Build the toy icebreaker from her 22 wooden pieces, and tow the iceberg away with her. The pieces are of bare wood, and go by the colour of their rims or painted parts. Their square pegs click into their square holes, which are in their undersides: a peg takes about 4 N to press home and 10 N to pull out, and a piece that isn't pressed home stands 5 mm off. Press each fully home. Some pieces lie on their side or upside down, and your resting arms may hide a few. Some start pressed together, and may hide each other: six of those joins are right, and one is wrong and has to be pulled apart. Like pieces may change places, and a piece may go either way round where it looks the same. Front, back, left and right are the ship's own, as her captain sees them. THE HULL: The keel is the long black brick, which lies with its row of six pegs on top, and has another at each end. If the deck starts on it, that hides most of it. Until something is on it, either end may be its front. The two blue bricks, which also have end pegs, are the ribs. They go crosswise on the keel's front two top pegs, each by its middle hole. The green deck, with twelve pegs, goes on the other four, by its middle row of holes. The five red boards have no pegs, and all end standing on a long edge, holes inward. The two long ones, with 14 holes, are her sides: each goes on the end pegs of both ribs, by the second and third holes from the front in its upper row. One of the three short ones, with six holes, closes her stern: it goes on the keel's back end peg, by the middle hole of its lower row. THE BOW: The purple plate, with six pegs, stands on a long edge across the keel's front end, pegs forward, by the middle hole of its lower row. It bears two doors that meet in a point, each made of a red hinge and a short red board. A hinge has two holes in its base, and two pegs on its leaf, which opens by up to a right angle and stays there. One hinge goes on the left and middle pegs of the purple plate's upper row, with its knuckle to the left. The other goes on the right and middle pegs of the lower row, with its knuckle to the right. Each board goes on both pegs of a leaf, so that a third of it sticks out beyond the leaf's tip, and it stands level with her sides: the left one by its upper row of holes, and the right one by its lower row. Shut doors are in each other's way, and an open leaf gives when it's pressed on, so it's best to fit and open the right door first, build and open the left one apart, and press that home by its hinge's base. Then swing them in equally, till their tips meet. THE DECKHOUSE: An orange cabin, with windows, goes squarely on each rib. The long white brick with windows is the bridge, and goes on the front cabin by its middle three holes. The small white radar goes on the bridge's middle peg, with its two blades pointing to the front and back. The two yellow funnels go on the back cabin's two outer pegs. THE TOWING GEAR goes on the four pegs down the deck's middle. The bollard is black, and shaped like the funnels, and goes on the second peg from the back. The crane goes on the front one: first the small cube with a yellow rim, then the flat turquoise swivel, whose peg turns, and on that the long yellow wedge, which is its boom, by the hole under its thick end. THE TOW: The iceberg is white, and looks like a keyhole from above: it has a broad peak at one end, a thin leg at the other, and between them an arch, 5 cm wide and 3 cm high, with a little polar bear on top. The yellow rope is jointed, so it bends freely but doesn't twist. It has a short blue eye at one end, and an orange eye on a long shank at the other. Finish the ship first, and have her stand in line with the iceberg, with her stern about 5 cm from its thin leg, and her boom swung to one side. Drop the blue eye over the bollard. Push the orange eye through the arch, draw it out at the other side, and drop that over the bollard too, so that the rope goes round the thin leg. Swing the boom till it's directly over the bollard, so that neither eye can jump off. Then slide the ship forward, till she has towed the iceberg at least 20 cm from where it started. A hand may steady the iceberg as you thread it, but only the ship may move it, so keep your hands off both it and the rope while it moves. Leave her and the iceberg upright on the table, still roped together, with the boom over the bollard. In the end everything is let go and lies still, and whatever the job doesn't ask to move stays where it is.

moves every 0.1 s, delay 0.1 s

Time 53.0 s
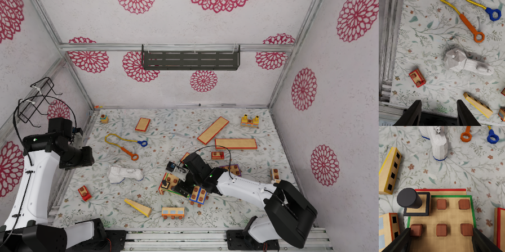C551 R483699336435572524533498594077 L396668342495595530598499521045

R498505501500500503490
R498505502500500503490
R499506502500499504490
R498505502500499504490
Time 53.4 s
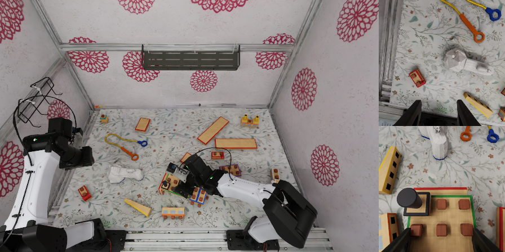C551 R483701335434570525533498594077 L396668342495595530598499521045

R498506501499499503490
R498506501
R498506501
R498508501
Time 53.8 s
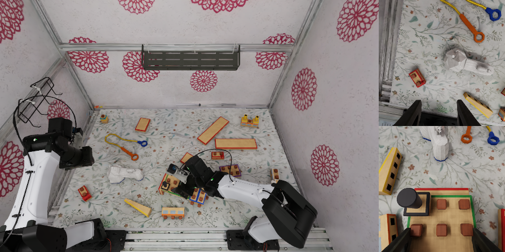C551 R482701335432569525533498594077 L396668342495595530598499521045

R498508501
R498507501
R499505502
R499505502
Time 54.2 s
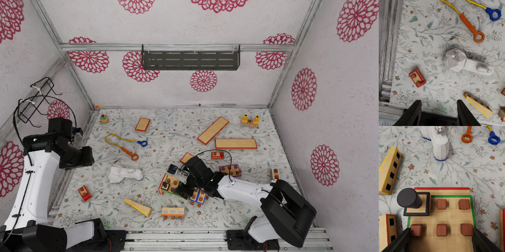C551 R482702335432568525533498594077 L396668342495595530598499521045

R499505502
R499504501
hold
hold
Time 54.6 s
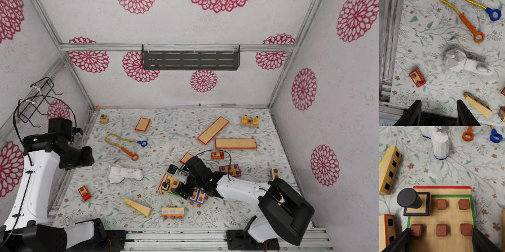C551 R482704335432569524533499595077 L396668342495595530598499521045

hold
hold
R500501500
R501503500
R501503500
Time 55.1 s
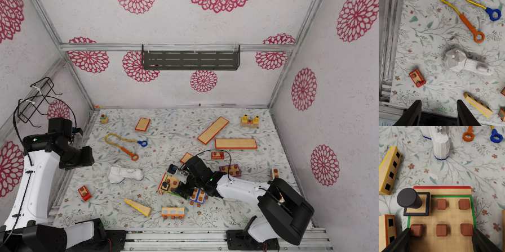C551 R482704335431568524532499595077 L396668342495595530598499521045

R501503500
R501502500
R501502500
R501502499
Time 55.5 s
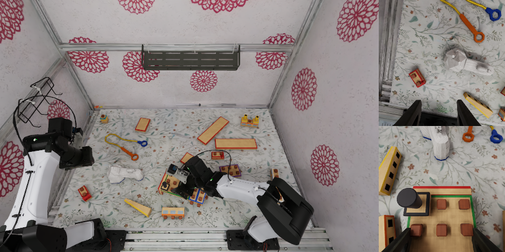C551 R482704336431568524532500595077 L396668342495595530598499521045

R501502499
R502503499
R502504499
R501505500
R501505500
R501503500
hold
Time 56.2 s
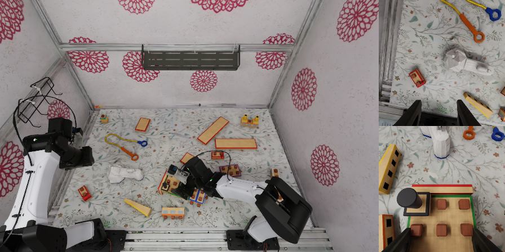C551 R482705335431568524532500595077 L396668342495595530598499521045

hold
hold
R501504499
R501506498499500499490
R501508497
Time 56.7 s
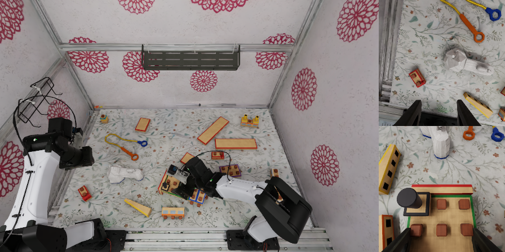C551 R482705336431568524532499595077 L396668342495595530598499521045

R501507497
R501505497
R502504498
R502504498
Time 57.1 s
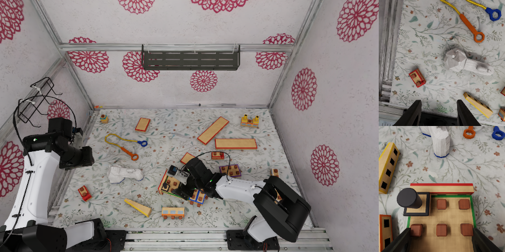C551 R482706336431568524532500595077 L396668342495595530598499521045

R502504498
R502504498
R502503498
R502503498
R502503498
R502503499
R502503499
R502503499
R502503498
R502503499499500498515
R502503499499500498515
R502503499499500498514
hold
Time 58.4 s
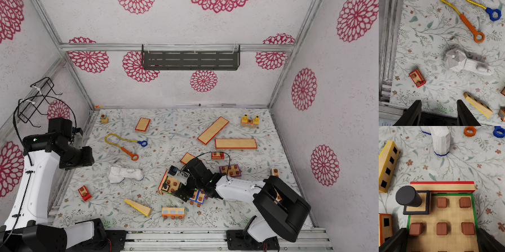C551 R482707335431569523533500595090 L396668342495595530598499521045

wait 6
R506488500499501496500
R511476499497501493500
R514470495495501488500
R514465492494500485500
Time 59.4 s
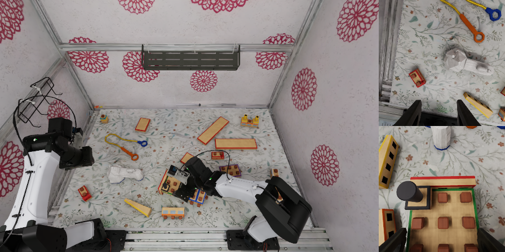C551 R484705334436574521533502594091 L396668342495595530598499521045

R514473492494500481500
R517484491492500478500
R518493488492499475460
R517500488491499474460
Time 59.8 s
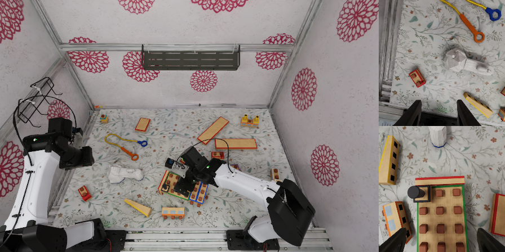C551 R487695334452586516536503593073 L396668342495595530598499521045

R517500489492498474460
R516498491493498474475
R510504495493497475484
R505511498494497477500
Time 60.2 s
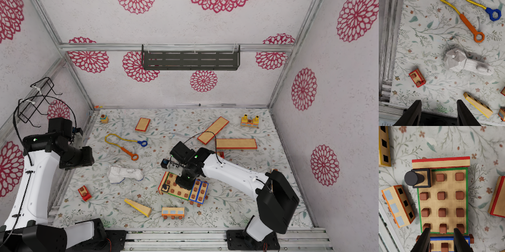C551 R490695333473596508536502593029 L396668342495595530598499521045

R503513499496497482500
R503512498498497486500
R502507499499497491500
R498505501500498494500
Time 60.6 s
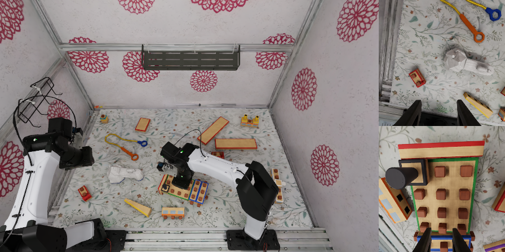C551 R491700332492600501534501594028 L396668342495595530598499521045

R496505502500498495500
R495506502501498496500
R495506502501497496500
R495506501500498496500
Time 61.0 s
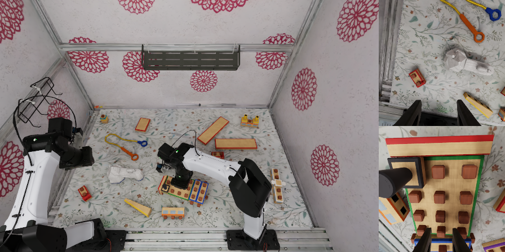C551 R491703333498600500534500594028 L396668342495595530598499521045

R495503502
R495500501
R496498500
R496497500
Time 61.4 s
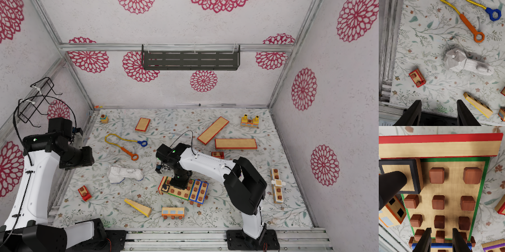C551 R490704333501600499534500594028 L396668342495595530598499521045

R496498500
R496498500
R496498500
R497499501
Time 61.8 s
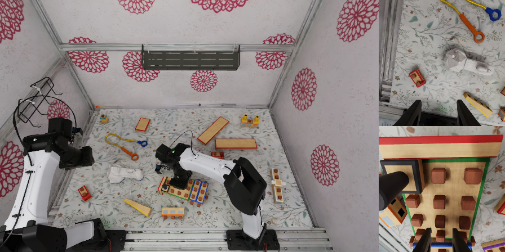C551 R490704333501600500533500594028 L396668342495595530598499521045

hold
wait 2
R500505500
R500508500
R499512501501499501500
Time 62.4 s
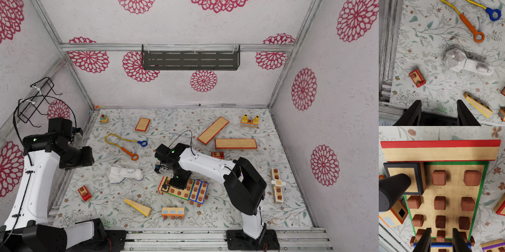C551 R489704333501600500533499595028 L396668342495595530598499521045

R500516500
R507528495497499496500
R512537491495499492500
R516543488492499489500
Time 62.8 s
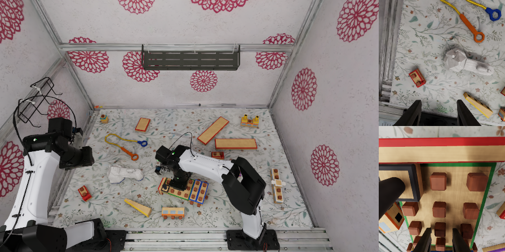C551 R490707333502600500533499595028 L396668342495595530598499521045

R521548485490499487500
R521547485490499487500
R520545485491499488500
R513532489494499492500
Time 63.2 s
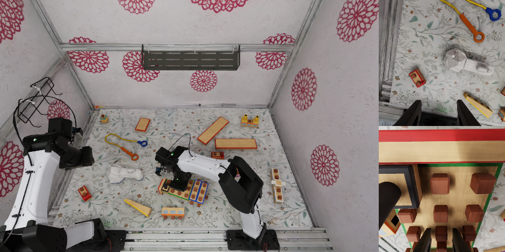C551 R490709333503600499532500595028 L396668342495595530598499521045

R507520494497499497500
R502509498499499501500
R497498501502499504500
R497497501502499504500
R498497501501499504500
R498497501501499504500
R498497501501499503500
R498497501502499503500
R498497501502500503500
R498497501501500503500
R498497500
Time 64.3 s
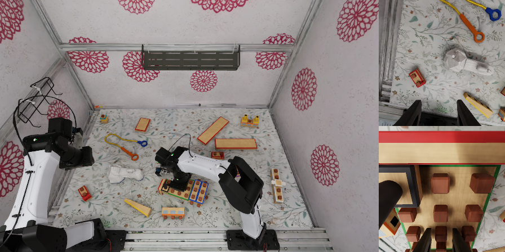C551 R490709333502600501532499595028 L396668342495595530598499521045

R499497500
R501498499
R502498499
R502499499
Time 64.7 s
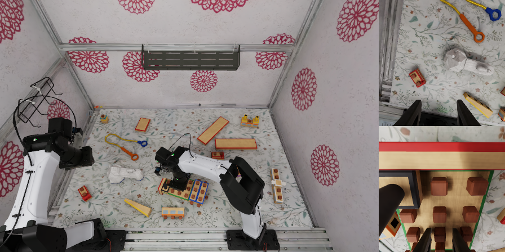C551 R489709334500600502531498595028 L396668342495595530598499521045

R502500499
R502500499
R502500499
R502500498
R502500498500500500472
R502500499500500500472
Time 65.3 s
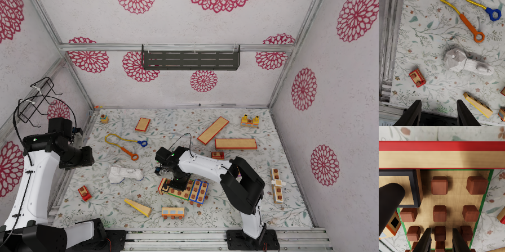C551 R489709333500600501531499595013 L396668342495595530598499521045

R501500499500500500488
R501500500500500500488
R501500500500500499488
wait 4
R499493502500499500490
R498486505
R489485512500494500490
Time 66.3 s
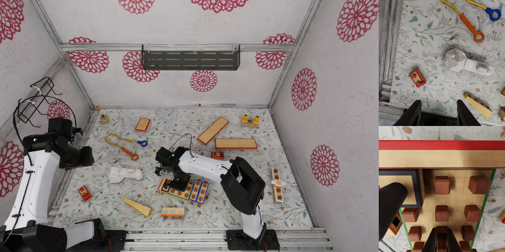C551 R490708333501600500531499595013 L396668342495595530598499521045

R479486520501490501490
R472492527502487502490
R473500528501486501490
R484503519500490499490
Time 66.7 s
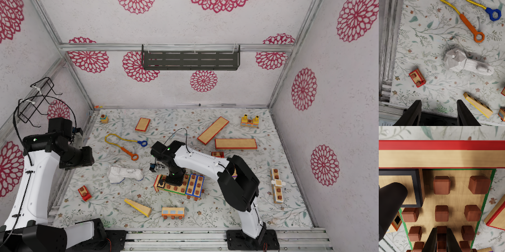C551 R484704338499600502523499597013 L396668342495595530598499521045

R485502517500490499490
R486501515500491499490
R484500518501491500490
R487501516501493501490
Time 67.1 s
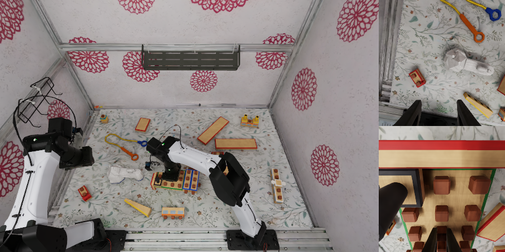C551 R479704342500600501513499599013 L396668342495595530598499521045

R491504513501495500490
R493506511501496500490
R493506510501497500490
R494508509
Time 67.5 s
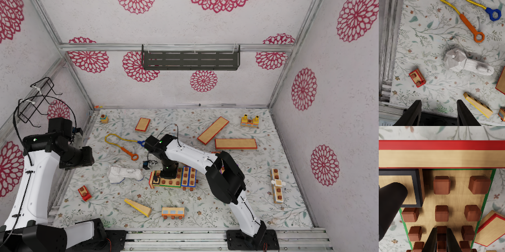C551 R477706344500600501508499600013 L396668342495595530598499521045

R494508509
R494507509
R494509509
R494511508
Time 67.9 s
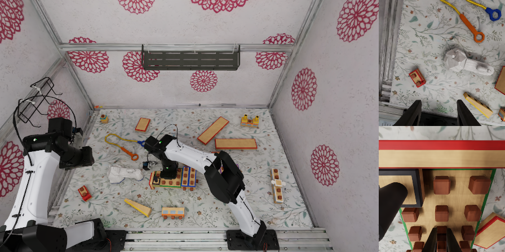C551 R477706344501600501507499600013 L396668342495595530598499521045

R495511508
R495511507
R496510507
R496509507
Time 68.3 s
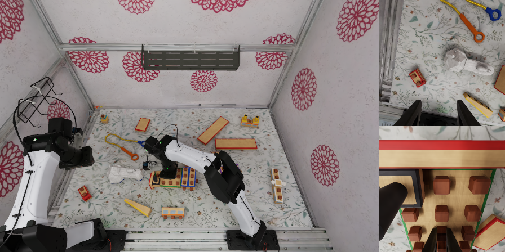C551 R477707345500600501507499600013 L396668342495595530598499521045

R496509507
R496508507
R496507506
R497504505
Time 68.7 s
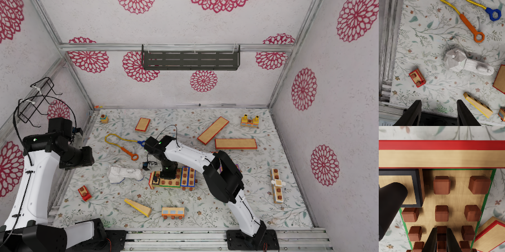C551 R476709345500600501507499600013 L396668342495595530598499521045

R498501504
R498501504
R498500503
R498500503
R498501503
R498501503
R499501502
R499500502
R499501502
R499501502
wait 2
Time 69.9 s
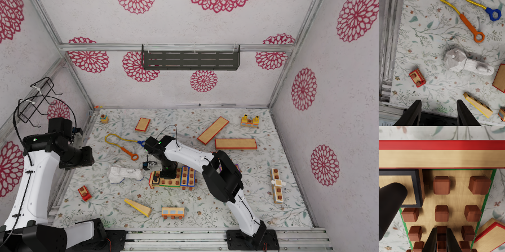C551 R476709346500600501507499600013 L396668342495595530598499521045

hold
R499500501500500500514
R499500501500500500514
R500500500500500500513
R503500495
R503499495
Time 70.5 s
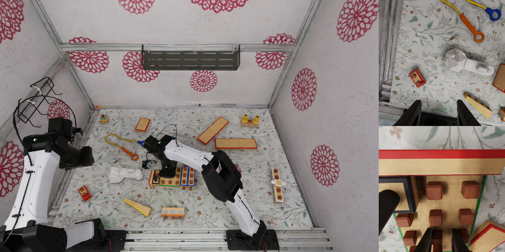C551 R475709348499600503507497600026 L396668342495595530598499521045

R503499494
R503492495
R503484494
R502477493
R502471491499498499500
R515475500498505498500
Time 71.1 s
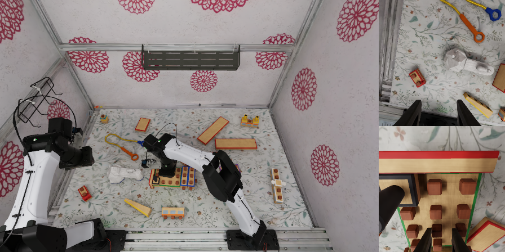C551 R474705348498600504507497600026 L396668342495595530598499521045

R529479508496512497500
R532482510496514497500
R537479515496519497500
R537476513497521498500
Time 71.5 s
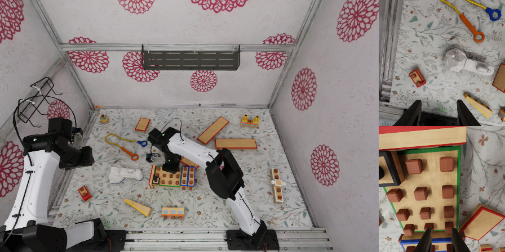C551 R481703352502600501516499599026 L396668342495595530598499521045

R529477507497517498500
R532476506497518498540
R534474506497520498540
R529476503498517499540
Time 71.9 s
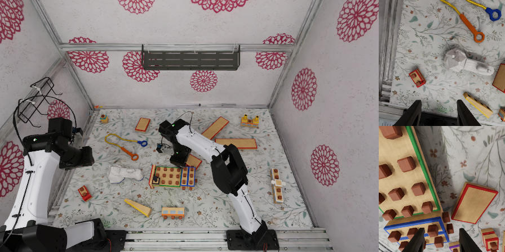C551 R491701358505600497534501594055 L396668342495595530598499521045

R534475504498519498526
R537475504497520498517
R529477500498516499500
R533481501498519498500
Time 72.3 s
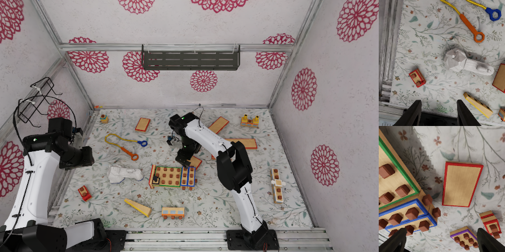C551 R502698363507600493553502584091 L396668342495595530598499521045

R536485500497521498500
R529487497497517498500
R534491495496518498500
R537493495495521497500
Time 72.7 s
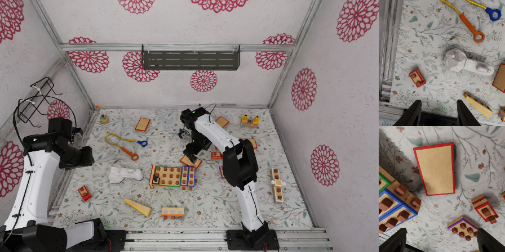C551 R512698366507599491568502573091 L396668342495595530598499521045

R543498494495524497500
R545501495495526497500
R532499492497519498500
R527501494498518499500
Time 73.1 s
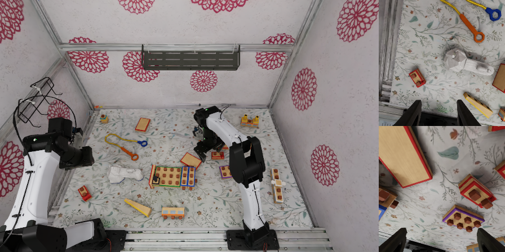C551 R524700367509598483582503558091 L396668342495595530598499521045

R528504495499519499500
R522502494499516499500
R525504493499518499500
R523503493500517499500
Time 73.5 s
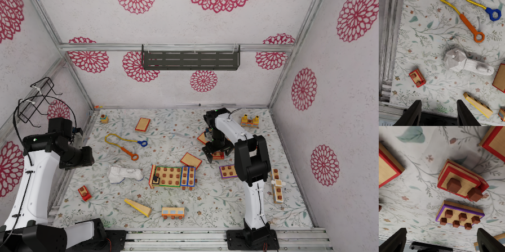C551 R533705366508597479590502543091 L396668342495595530598499521045

R523503492499517499500
R515498494500512500500
R512497494501511500500
R509497492500509500500
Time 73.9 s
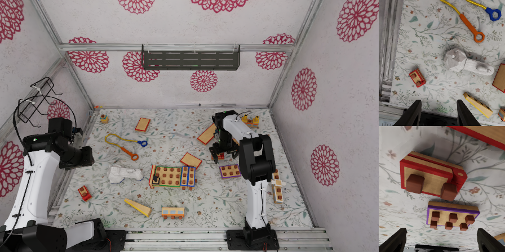C551 R542708366507597476596500528091 L396668342495595530598499521045

R510497491500509500500
R508495492500508500500
R508495492500508500500
R507494493500508500500
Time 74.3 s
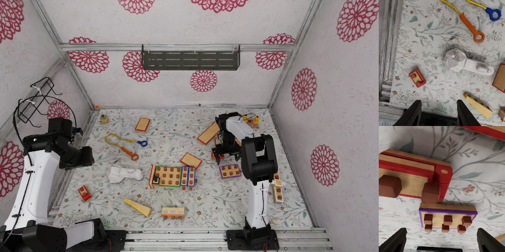C551 R545711365506596474598500521091 L396668342495595530598499521045

R506494492500507500500
R506494492500507500500
R505493492500506500500
R502492493501504501500
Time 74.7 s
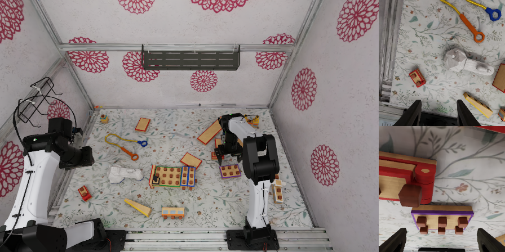C551 R547712364506596473599499517091 L396668342495595530598499521045

R500490494
R499490494
R498490494
R498490493
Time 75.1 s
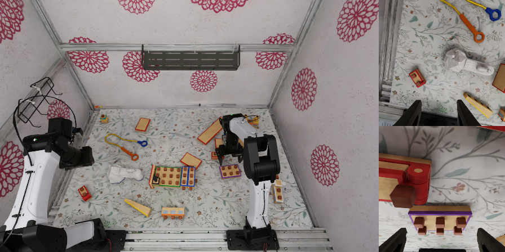C551 R547712364505596474599499515091 L396668342495595530598499521045

R499491494
R499494495
R499498495
R500501495497500500500
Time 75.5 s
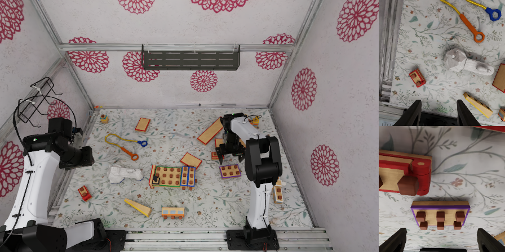C551 R547709364504597476599499514091 L396668342495595530598499521045

R500501496
R500501497
hold
hold
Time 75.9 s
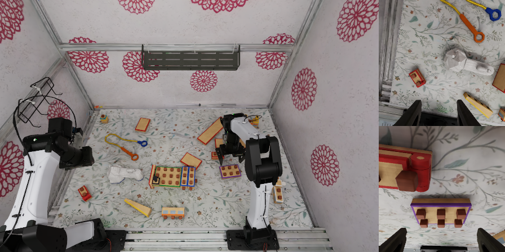C551 R547709362504597475599499514091 L396668342495595530598499521045

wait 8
R499507499
R499512497
R499515497
R498514500
